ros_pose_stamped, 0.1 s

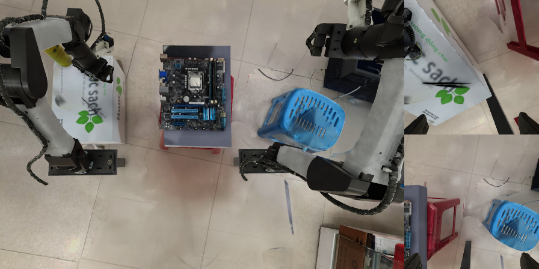R 275 -355 309, 45 1 -89, -2 -100 -2, 92. L 315 287 -38, -15 -9 -98, -48 -86 16, 86. Camera -5 -12 808, 12 -8 -99, -1 -100 8
right_pose: {position: {x: 0.2749, y: -0.3555, z: 0.3089}, orientation: {x: -0.972, y: 0.011, z: -0.234, w: 0.009}}
right_gripper: {position: 0.0923}
left_pose: {position: {x: 0.3147, y: 0.2870, z: -0.0377}, orientation: {x: 0.963, y: -0.255, z: -0.063, w: 0.064}}
left_gripper: {position: 0.0861}

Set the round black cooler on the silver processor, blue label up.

right_pose: {position: {x: 0.2749, y: -0.3557, z: 0.3090}, orientation: {x: -0.972, y: 0.012, z: -0.234, w: 0.009}}
right_gripper: {position: 0.0932}
left_pose: {position: {x: 0.3665, y: 0.3436, z: -0.0797}, orientation: {x: 0.941, y: -0.336, z: -0.016, w: 0.029}}
left_gripper: {position: 0.0932}
